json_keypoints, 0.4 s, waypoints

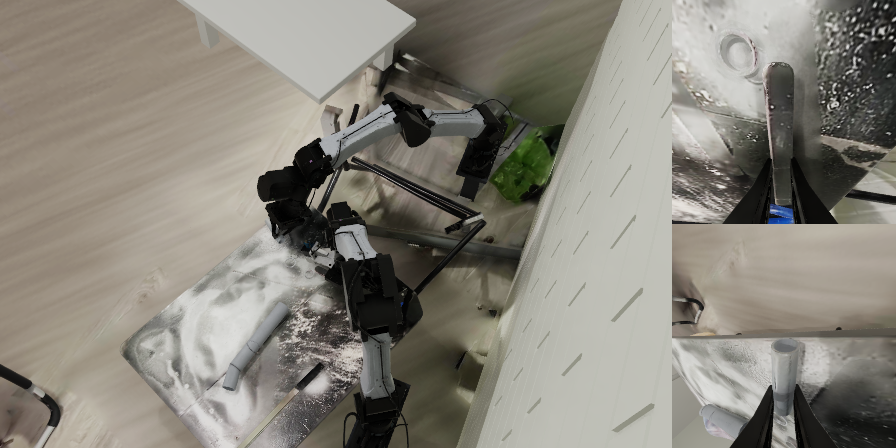R 390 66 19, 23 36 -90, -50 -75 -43, 20. L 184 123 13, -1 1 -100, -13 -99 0, 20. Camera -65 780 1506, 19 -46 -87, -92 -39 0
{"right": {"points": [362.8, 22.6, 127.2, 399.9, 81.3, 27.3, 379.8, 50.8, 10.1]}, "left": {"points": [185.6, 122.5, 133.1, 181.4, 103.7, 13.0, 186.5, 142.9, 13.2]}}

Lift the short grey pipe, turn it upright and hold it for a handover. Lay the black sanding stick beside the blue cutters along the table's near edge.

{"right": {"points": [351.6, 9.2, 150.5, 381.5, 55.4, 43.3, 371.4, 39.9, 35.7]}, "left": {"points": [185.8, 121.5, 158.2, 183.0, 112.3, 38.2, 185.6, 132.1, 38.3]}}
